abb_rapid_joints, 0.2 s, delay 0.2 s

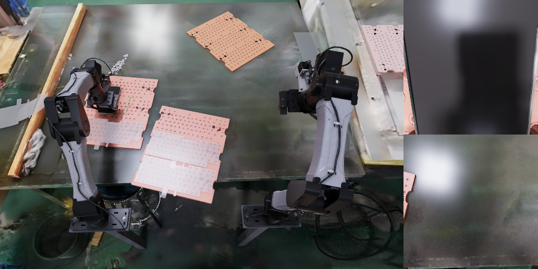R joints -13 76 99 -85 -5 -12, 273 -358 307, 47 -1 -88, -1 -100 0, 92. L joints 6 134 112 -59 1 9, 488 362 27, 15 1 -99, -5 -100 -2, 79. Camera -194 -45 932, 51 -2 -86, -2 -100 1
T_ROB_R: MoveAbsJ [-13.5,76.4,98.8,-84.5,-4.9,-11.6], vmax, fine, tool0;
T_ROB_R: g_MoveTo 92.0;
T_ROB_L: MoveAbsJ [6.1,133.6,111.8,-58.5,0.7,8.5], vmax, fine, tool0;
T_ROB_L: g_MoveTo 79.4;

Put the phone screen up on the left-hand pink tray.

T_ROB_L: MoveAbsJ [6.2,134.6,112.6,-56.4,2.2,8.8], vmax, fine, tool0;
T_ROB_L: g_MoveTo 37.9;
